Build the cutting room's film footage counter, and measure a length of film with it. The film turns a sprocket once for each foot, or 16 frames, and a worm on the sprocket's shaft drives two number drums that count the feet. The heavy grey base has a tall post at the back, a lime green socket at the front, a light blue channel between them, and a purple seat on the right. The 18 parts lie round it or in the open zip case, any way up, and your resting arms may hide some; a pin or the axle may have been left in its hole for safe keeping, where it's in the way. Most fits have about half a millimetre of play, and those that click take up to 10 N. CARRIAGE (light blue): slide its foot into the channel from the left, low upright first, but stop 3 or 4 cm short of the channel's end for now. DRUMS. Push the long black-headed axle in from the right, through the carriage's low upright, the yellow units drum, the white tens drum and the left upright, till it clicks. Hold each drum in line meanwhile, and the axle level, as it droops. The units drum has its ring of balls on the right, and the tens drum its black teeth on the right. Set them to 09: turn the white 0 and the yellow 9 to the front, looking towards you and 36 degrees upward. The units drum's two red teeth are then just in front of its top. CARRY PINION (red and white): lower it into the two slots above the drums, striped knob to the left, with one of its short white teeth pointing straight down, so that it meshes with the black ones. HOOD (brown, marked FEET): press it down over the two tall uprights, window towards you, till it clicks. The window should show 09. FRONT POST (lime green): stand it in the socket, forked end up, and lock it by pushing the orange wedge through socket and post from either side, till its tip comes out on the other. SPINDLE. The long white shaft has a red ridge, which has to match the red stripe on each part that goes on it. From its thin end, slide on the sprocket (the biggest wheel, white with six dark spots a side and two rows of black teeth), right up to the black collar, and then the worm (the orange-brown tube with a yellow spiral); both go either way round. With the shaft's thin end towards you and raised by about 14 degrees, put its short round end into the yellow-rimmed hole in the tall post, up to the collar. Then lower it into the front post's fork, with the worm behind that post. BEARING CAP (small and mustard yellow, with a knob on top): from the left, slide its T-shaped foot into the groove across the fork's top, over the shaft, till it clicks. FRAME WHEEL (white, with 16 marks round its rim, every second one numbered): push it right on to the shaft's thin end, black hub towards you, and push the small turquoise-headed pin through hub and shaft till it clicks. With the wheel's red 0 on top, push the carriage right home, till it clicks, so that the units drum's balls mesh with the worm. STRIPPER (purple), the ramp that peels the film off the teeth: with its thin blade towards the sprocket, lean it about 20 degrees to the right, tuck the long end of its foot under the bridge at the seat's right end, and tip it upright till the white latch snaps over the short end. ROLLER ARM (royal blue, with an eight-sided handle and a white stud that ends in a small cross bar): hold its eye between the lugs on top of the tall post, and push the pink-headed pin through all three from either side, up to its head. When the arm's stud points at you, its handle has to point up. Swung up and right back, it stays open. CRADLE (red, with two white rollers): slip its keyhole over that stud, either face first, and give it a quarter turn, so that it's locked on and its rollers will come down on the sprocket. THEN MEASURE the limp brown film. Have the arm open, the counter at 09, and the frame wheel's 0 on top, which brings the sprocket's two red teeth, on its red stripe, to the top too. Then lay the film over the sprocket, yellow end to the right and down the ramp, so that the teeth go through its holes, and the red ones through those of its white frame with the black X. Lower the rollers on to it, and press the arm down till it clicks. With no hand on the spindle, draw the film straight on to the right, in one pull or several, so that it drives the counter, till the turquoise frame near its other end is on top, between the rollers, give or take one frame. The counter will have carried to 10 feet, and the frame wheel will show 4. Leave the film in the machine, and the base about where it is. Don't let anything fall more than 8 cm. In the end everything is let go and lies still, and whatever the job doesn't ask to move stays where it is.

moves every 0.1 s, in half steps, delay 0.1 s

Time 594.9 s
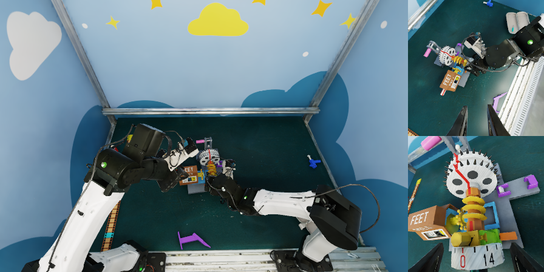C552 R519705355469560574591540506085 L493643328554577534552502414024

R501504496
R500504497
hold
hold
R504494488500500497500
